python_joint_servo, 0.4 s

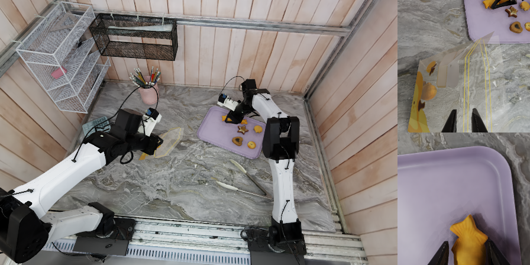R joints 10 145 124 -51 -24 -52, 534 -141 25, 19 45 -87, 91 -41 -1, 42. L joints -24 67 49 -31 11 -5, 287 144 170, 51 -44 -74, -45 -87 20, 16. Camera -113 -22 842, 56 2 -83, 7 -100 2
right.servo_j([0.177, 2.539, 2.171, -0.899, -0.418, -0.908])
right.gripper.move(0.042)
left.servo_j([-0.411, 1.171, 0.859, -0.540, 0.198, -0.090])
left.gripper.move(0.016)

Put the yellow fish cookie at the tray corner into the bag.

right.servo_j([0.177, 2.555, 2.173, -0.895, -0.421, -0.907])
right.gripper.move(0.034)
left.gripper.move(0.000)
